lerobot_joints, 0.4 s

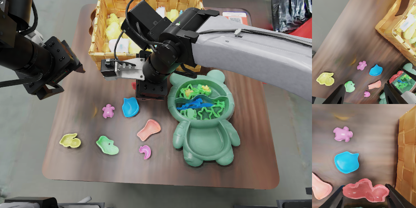R joints 51 130 111 -50 -7 -40, 314 115 73, 11 36 -93, 99 0 12, 63. L joints -2 81 68 -61 12 -39, 296 273 148, 24 -19 -95, 55 -78 30, 62. Camera 39 81 573, 41 0 -91, -1 -100 0
{"right_j1.pos": 50.9, "right_j2.pos": 129.8, "right_j3.pos": 111.1, "right_j4.pos": -49.9, "right_j5.pos": -7.5, "right_j6.pos": -39.6, "right_grip.pos": 68, "left_j1.pos": -1.6, "left_j2.pos": 81.4, "left_j3.pos": 67.7, "left_j4.pos": -60.9, "left_j5.pos": 11.5, "left_j6.pos": -39.0, "left_grip.pos": 68}

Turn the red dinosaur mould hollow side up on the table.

{"right_j1.pos": 51.4, "right_j2.pos": 135.8, "right_j3.pos": 113.5, "right_j4.pos": -55.8, "right_j5.pos": -1.9, "right_j6.pos": -38.5, "right_grip.pos": 64, "left_j1.pos": 0.4, "left_j2.pos": 90.7, "left_j3.pos": 75.5, "left_j4.pos": -74.9, "left_j5.pos": 0.9, "left_j6.pos": -44.0, "left_grip.pos": 70}
